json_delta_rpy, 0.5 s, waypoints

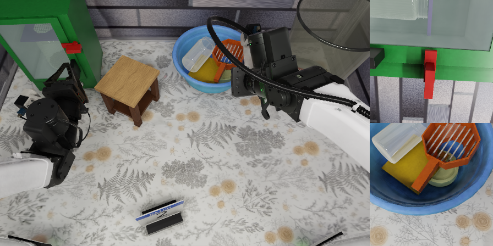R 416 -154 203, 70 11 -70, 16 -99 0, 0. L 419 270 203, 99 11 0, -1 7 100, 45. Camera -3 -2 709, 49 -2 -87, 0 -100 2

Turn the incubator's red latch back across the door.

{"right": {"position": {"x": -0.1, "y": 0.1, "z": -0.2}, "rotation": {"roll": 0.0, "pitch": 0.1, "yaw": 0.0}}, "left": {"position": {"x": 0.0, "y": 1.2, "z": -2.7}, "rotation": {"roll": 0.4, "pitch": 0.6, "yaw": 0.4}}}
